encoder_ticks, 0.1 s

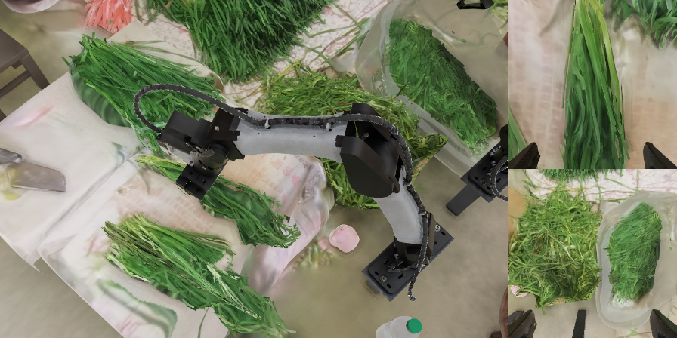R joints -13 78 99 -84 -5 -12, 277 -224 308, 46 -2 -89, 0 -100 2, 93. L joints 32 122 100 -50 4 11, 417 423 85, 30 12 -95, 35 -94 0, 87. Camera 18 606 941, 35 -29 -89, -65 -76 0
1899,2933,3169,1093,1989,1910,93,2417,3432,3189,1477,2091,2174,87

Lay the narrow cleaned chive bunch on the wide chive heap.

1899,2933,3169,1093,1989,1910,93,2417,3431,3183,1483,2093,2175,88
